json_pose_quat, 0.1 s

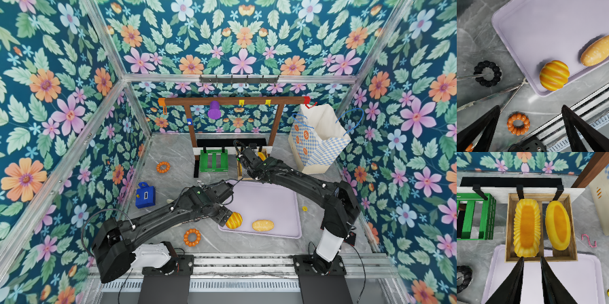R 369 -43 165, 63 0 -77, 2 -100 2, 27. L 176 109 130, 26 -18 -95, -60 -80 -2, 89. Camera -127 72 901, 63 -1 -78, 0 -100 1
{"right": {"position": [0.369, -0.043, 0.165], "rotation": [0.007, 0.942, 0.015, 0.336], "gripper": 0.027}, "left": {"position": [0.176, 0.109, 0.130], "rotation": [0.042, 0.935, -0.316, 0.155], "gripper": 0.089}}

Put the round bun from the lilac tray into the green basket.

{"right": {"position": [0.349, -0.080, 0.189], "rotation": [-0.004, 0.940, 0.014, 0.342], "gripper": 0.028}, "left": {"position": [0.169, 0.074, 0.108], "rotation": [0.045, 0.925, -0.352, 0.136], "gripper": 0.090}}
